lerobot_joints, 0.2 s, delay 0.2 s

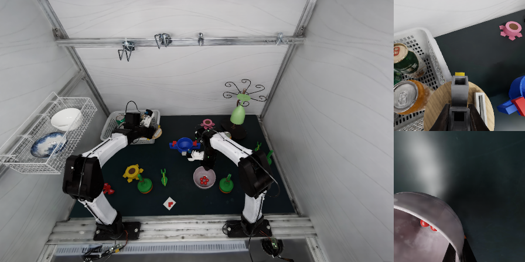R joints 30 105 85 -73 -7 -42, 266 -121 107, -12 7 -99, 94 -30 -14, 5. L joints -11 101 76 -16 10 9, 485 187 177, 70 -31 -64, -41 -91 -1, 20. Camera -135 -60 882, 65 -1 -76, -2 -100 0
{"right_j1.pos": 30.4, "right_j2.pos": 104.9, "right_j3.pos": 84.6, "right_j4.pos": -73.5, "right_j5.pos": -7.5, "right_j6.pos": -41.5, "right_grip.pos": 6, "left_j1.pos": -11.3, "left_j2.pos": 100.7, "left_j3.pos": 76.3, "left_j4.pos": -16.2, "left_j5.pos": 10.2, "left_j6.pos": 9.5, "left_grip.pos": 22}

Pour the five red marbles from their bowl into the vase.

{"right_j1.pos": 30.4, "right_j2.pos": 107.6, "right_j3.pos": 102.0, "right_j4.pos": -73.3, "right_j5.pos": -4.5, "right_j6.pos": -24.0, "right_grip.pos": 0, "left_j1.pos": -11.3, "left_j2.pos": 100.7, "left_j3.pos": 76.3, "left_j4.pos": -16.2, "left_j5.pos": 10.3, "left_j6.pos": 9.5, "left_grip.pos": 0}
